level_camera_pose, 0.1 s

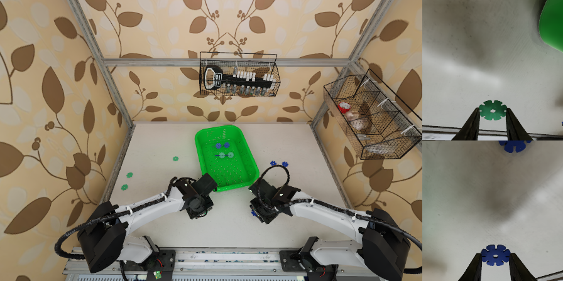R 189 824 285, -18 97 16, 57 24 -78, 31. L -31 806 288, 22 97 13, 85 -25 47, 31. Camera 882, 0 77 64, 100 0 0
R547706321482597516557524422031 L492701322522597513585475547031

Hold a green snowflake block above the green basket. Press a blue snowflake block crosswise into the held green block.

R538699320461588527559547434020 L495692327542589520578454542020
